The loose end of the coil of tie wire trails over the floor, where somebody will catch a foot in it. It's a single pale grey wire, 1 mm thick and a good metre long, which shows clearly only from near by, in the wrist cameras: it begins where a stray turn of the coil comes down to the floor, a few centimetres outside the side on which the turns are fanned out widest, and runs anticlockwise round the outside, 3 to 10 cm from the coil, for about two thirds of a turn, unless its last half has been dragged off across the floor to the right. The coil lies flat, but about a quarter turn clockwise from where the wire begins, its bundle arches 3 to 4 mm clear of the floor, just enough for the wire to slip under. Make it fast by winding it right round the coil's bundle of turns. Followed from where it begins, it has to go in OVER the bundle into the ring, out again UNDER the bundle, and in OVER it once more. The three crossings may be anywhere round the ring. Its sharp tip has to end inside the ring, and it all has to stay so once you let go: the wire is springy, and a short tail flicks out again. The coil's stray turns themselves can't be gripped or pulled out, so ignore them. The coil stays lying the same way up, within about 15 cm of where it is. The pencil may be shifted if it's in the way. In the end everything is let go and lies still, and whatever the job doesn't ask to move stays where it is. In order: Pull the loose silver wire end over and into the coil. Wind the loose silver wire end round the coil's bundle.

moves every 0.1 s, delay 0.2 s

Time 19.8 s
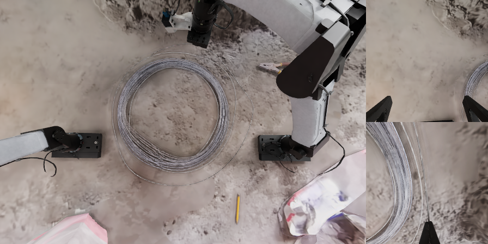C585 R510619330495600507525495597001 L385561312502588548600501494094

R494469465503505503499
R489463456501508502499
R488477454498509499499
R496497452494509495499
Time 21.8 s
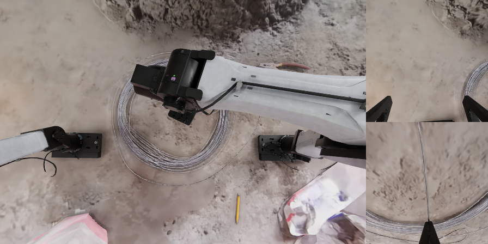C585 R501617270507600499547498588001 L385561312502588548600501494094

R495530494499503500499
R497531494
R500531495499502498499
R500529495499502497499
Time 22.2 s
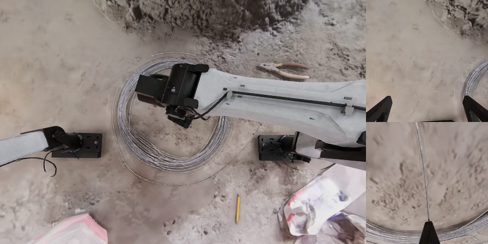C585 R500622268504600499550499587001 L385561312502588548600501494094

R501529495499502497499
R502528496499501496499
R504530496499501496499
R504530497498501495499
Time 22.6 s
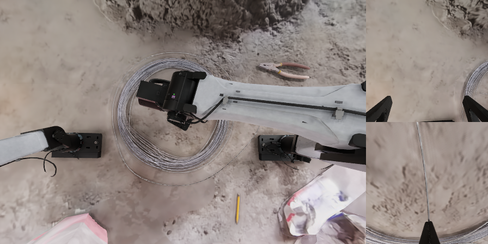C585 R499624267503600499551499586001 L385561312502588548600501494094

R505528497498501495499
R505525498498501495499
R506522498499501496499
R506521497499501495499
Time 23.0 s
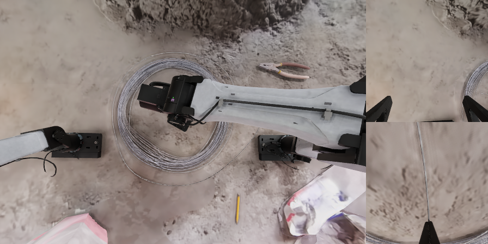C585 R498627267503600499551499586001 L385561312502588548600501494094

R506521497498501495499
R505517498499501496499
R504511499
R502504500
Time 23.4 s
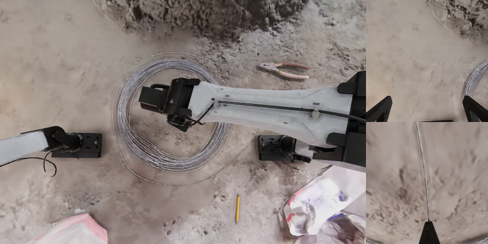C585 R499631266506600498551498586001 L385561312502588548600501494094

hold
hold
hold
hold
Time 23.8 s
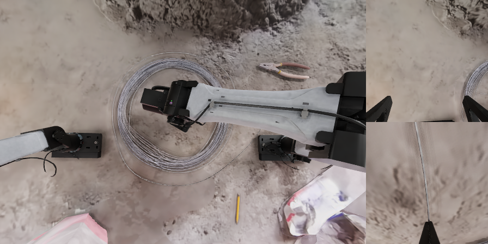C585 R500632266506600498551498586001 L385561312502588548600501494094

R491501502500502500499
R481502504500504500499
R473502506500504500499
R472499507
R475497506
R477496506
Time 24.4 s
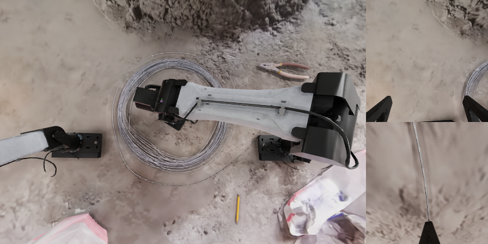C585 R492634268505600499554498584001 L385561312502588548600501494094

R478496507
R479497507
R480497507499500497499
R481497508499500497499
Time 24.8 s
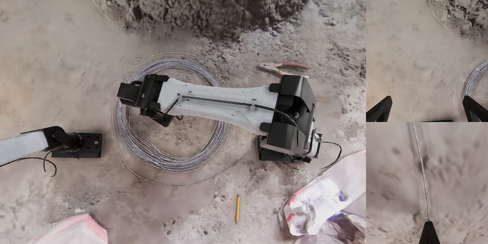C585 R481634271504600499555499584001 L385561312502588548600501494094

R482496508500500500499
R483496509501500504499
R493496506
R489496507501500505499
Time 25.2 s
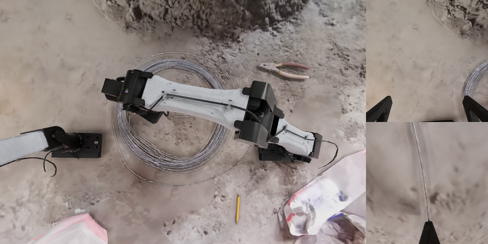C585 R473634274501600500555500584001 L385561312502588548600501494094

R483496508502499507499
R480496509502499508499
R484497508502499507499
R486497508502499506499
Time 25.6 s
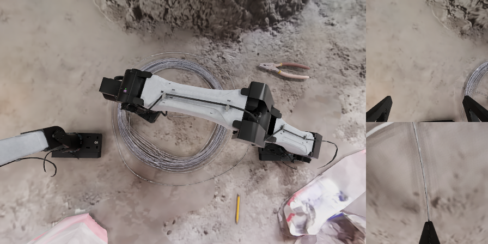C585 R470634275498600501555501584001 L385561312502588548600501494094

R486497507502499506499
R486497507502499507499
R485497508502499507499
R486497508502499507499
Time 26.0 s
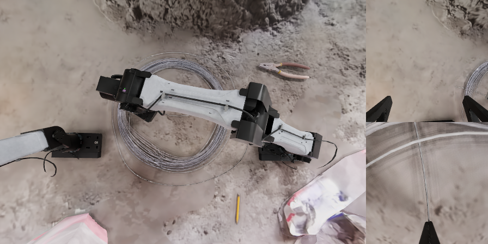C585 R467634275494600502555502584001 L385561312502588548600501494094

R487497508502499507499
R489497507502499506499
R492498506501499504499
R495496505501499503499
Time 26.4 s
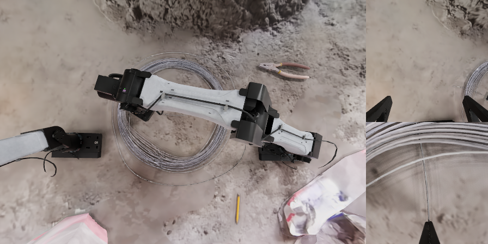C585 R464634276489599503555503584001 L385561312502588548600501494094

R496496505
R496496505
R496496505
R497496504
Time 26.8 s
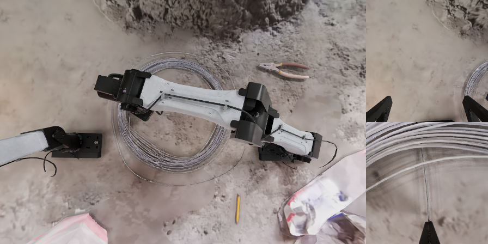C585 R463634277488599504555504584001 L385561312502588548600501494094

R497497503
R498497502
R498497500
R499497500
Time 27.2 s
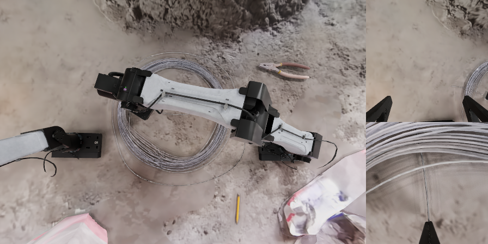C585 R463634278487599504554504584001 L385561312502588548600501494094

R499497500
R499497500
R499497500
R499497500
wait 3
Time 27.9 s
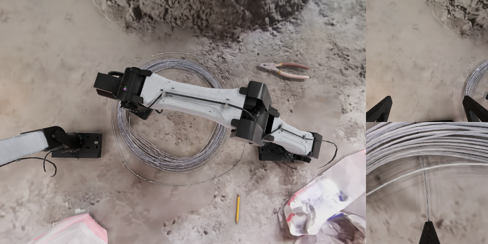C585 R462633278486599504554504584001 L385561312502588548600501494094

hold
R501500499500500500529 L506512497497494497489
R501500499500500500529 L512523494494487493489
R502495500501500502520 L517533491492481491482
R504490500502500505500 L516531490492477491488
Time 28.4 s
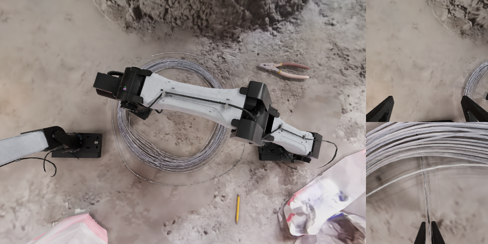C585 R462633278486599504554504584028 L387565312503590544600499497084

R505480501503500509500 L515529491493475492482
R500466504505500514500 L514529492494473492488
R496451508506501515500 L511526493495475493482
R497446509506501512500 L509522494496476494488
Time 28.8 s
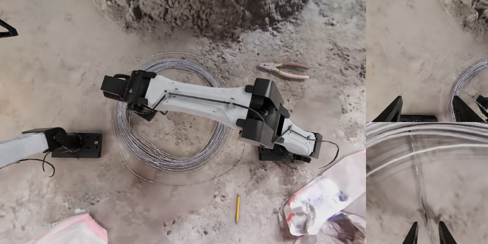C585 R467633276485599504554504584029 L394577308504594534598490516061

R502447509505501507500 L507517496497478495494
R506463506504500503500 L505511497498483497500
R519470508503500499500 L505513496498484497488
R531472510503500497500 L506515495497484498488
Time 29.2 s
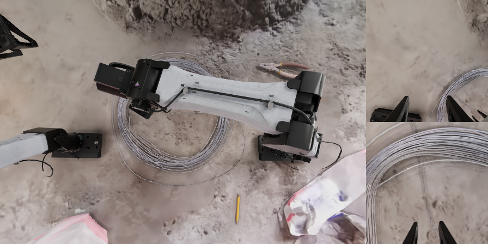C585 R466618278475596508554507584029 L398585307503596529593487535050

R540470513504501496500 L508520493495483497493
R533476511504501496500 L505513494497486498500
R535484510503500495500 L504514495496486498488
R539494510502500492500 L505516495496485499488
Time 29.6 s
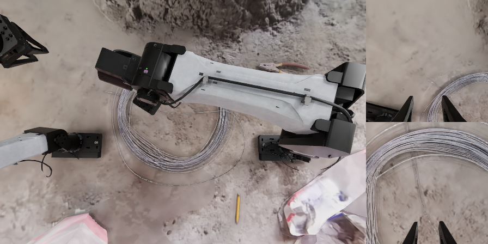C585 R474610281476597510555505584029 L401590305503597525587485547038

R549499511501500490500 L507521493494484499494
R539496510501500492500 L505518494495486499500
R540494511502500493500 L504518494495485499500
R541493511502499494500 L505519494495484499500
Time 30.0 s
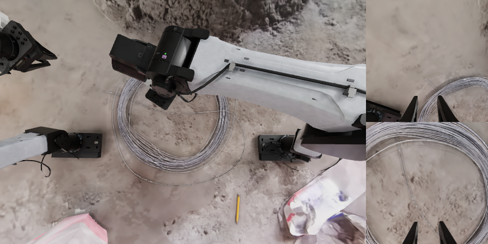C585 R485610284484598509555501583029 L404595304503598521580485558027

R549496511502499493500 L508523493493483500500
R538495509502499494500 L505519494494486500500
R538495510502499496500 L505519494494486500500
R540496510502498496500 L505519493494484500500
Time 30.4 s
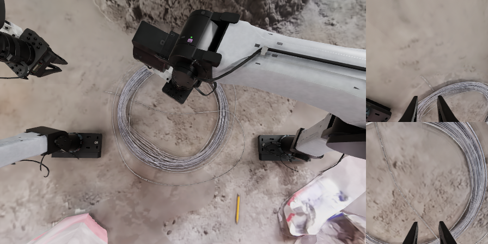C585 R497608288489599510556498583029 L407601303503599516572487568027

R547498510502498496500 L507522492493484500500
R535495510503498498500 L505518492494486501500
R534495511504498499500 L505518492494485501500
R536497511504498499500 L506519491494485501500
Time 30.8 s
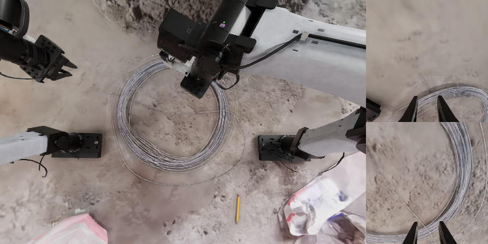C585 R510607291493599509556496583029 L410606302502599513563489577027

R543499511504498498500 L508523490493483501500
R534497511504499499500 L505519491493486502500
R533497512504498499500 L506517492494485502500
R535498512504498499500 L506518491493484501500
